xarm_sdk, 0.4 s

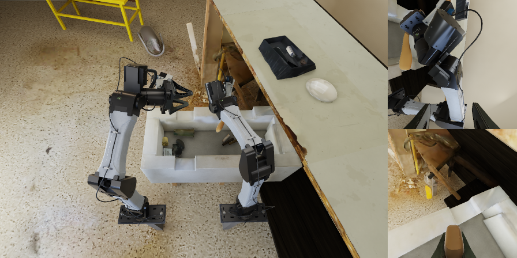R 469 -185 430, 66 -48 -57, -44 -87 22, 14. L 309 15 632, 19 -94 -29, 11 -28 96, 52. Camera -149 -1 1181, 52 -1 -86, -1 -100 0
right.set_servo_cartesian([469.0, -184.6, 430.2, 158.9, -52.1, -9.8])
right.set_gripper_position(132)
left.set_servo_cartesian([309.1, 14.7, 632.5, 107.0, 2.7, 12.2])
left.set_gripper_position(480)

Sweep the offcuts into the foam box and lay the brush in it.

right.set_servo_cartesian([445.7, -154.8, 310.8, 132.7, -58.9, -6.9])
right.set_gripper_position(0)
left.set_servo_cartesian([309.0, 14.7, 632.6, 107.0, 2.7, 12.2])
left.set_gripper_position(487)
